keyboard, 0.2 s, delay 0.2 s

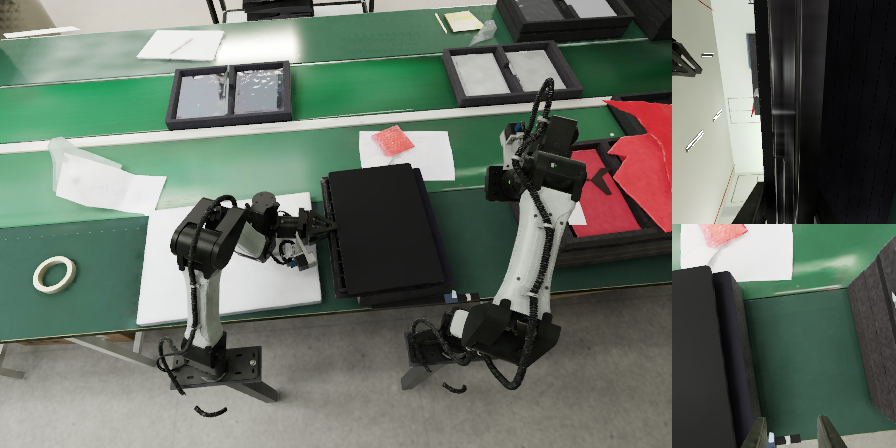R 324 676 462, 1 85 53, 100 0 -3, 30. L -27 873 469, 100 6 -2, -6 100 0, 23. Camera 967, -2 87 48, 100 2 0

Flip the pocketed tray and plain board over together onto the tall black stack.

R> x1 L> f1 z37
